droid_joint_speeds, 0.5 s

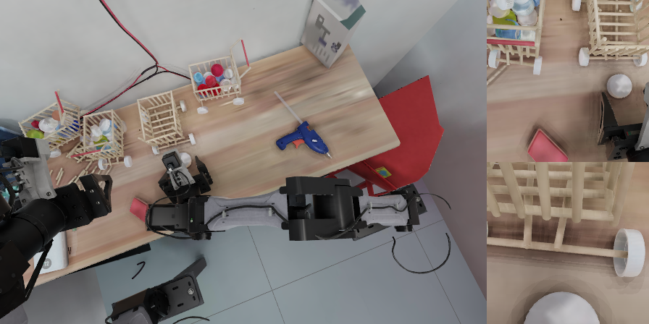R joints 71 140 101 -24 55 55, 302 139 32, 85 -4 -52, -1 -100 6, 73. L joints 2 65 78 -72 13 3, 261 285 273, 50 -20 -84, -12 -98 16, 87. Camera 104 45 760, 20 -8 -98, -36 -93 0

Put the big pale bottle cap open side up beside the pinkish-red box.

[-0.04, 0.07, 0.04, 0.05, -0.02, -0.04, 0.19, 0.00, 0.00, 0.00, 0.00, 0.00, 0.00, 0.06]
